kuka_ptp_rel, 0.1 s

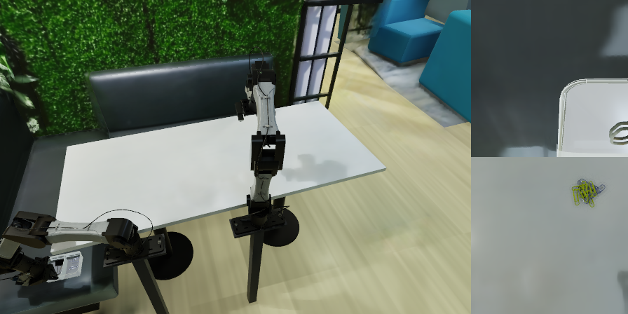R joints -14 76 97 -85 -6 -10, 267 -278 302, 45 -1 -89, -3 -100 -1, 92. L joints 74 181 131 -60 6 -13, 124 615 -261, 0 -36 -93, 100 -2 1, 2. Camera -618 23 963, 71 -19 -68, -25 -97 0

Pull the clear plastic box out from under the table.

L: PTP_REL {A1 -0.07, A2 -0.03, A3 -0.34, A4 0.49, A5 -0.69, A6 0.21}
L: GRIP(39.9)
